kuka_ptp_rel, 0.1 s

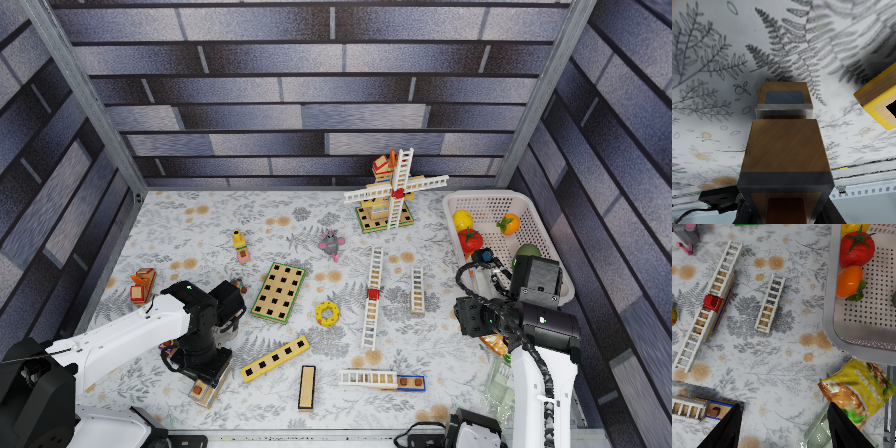R joints -18 50 59 -66 -16 -23, 216 -326 208, 56 10 -82, 17 -99 0, 58. L joints -33 80 49 -73 3 -12, 128 213 58, -23 9 -97, -35 -94 0, 31. Camera -120 -59 874, 64 0 -77, 0 -100 0

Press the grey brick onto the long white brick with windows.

R: GRIP(58.1)
L: PTP_REL {A1 0.07, A2 0.73, A3 -0.27, A4 1.16, A5 -0.16, A6 0.27}
L: GRIP(0.0)
